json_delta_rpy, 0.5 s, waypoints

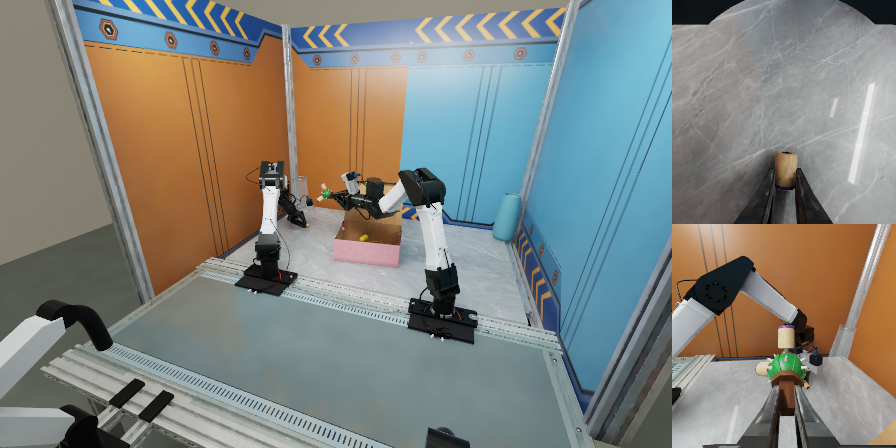R 312 165 239, 18 98 3, 98 -18 9, 14. L 437 379 22, 20 -58 -79, -94 -34 1, 18. Camera -828 -270 634, 86 33 -39, 36 -93 0

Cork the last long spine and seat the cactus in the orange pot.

{"right": {"position": {"x": -123.0, "y": -70.9, "z": 111.7}, "rotation": {"roll": 21.5, "pitch": 26.3, "yaw": 20.0}, "grip": 0.00}, "left": {"position": {"x": -81.3, "y": -63.2, "z": 124.5}, "rotation": {"roll": -6.9, "pitch": -2.1, "yaw": -4.4}, "grip": 0.00}}
